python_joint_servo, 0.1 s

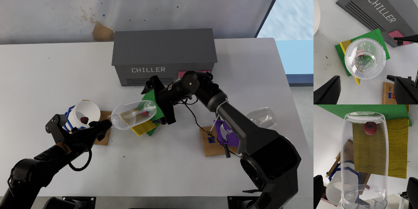R joints 34 108 -89 38 57 76, 330 31 183, 6 61 -79, -86 -36 -35, 99. L joints -15 44 -38 -24 38 -30, 225 178 249, 68 -42 -61, 17 -71 68, 63. Camera 6 -18 852, 44 4 -90, 1 -100 -4
right.servo_j([0.593, 1.886, -1.550, 0.660, 0.995, 1.332])
right.gripper.move(0.099)
left.servo_j([-0.258, 0.771, -0.658, -0.417, 0.666, -0.531])
left.gripper.move(0.063)

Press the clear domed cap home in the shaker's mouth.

finish()
